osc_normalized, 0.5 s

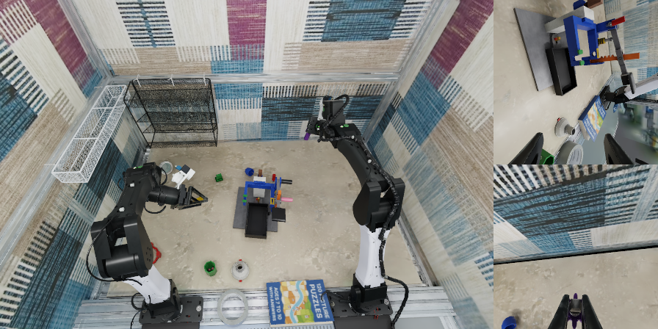R 609 -233 245, 81 9 -58, -7 -96 -25, 12. L 297 208 195, 6 -85 -52, -25 -52 82, 56. Camera -112 48 915, 62 0 -79, -3 -100 -2

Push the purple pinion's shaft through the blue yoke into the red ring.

[-0.117, 0.300, 0.084, 0.103, 0.100, 0.168, 1.00, 0.000, 0.000, 0.000, 0.000, 0.000, 0.000, -0.22]
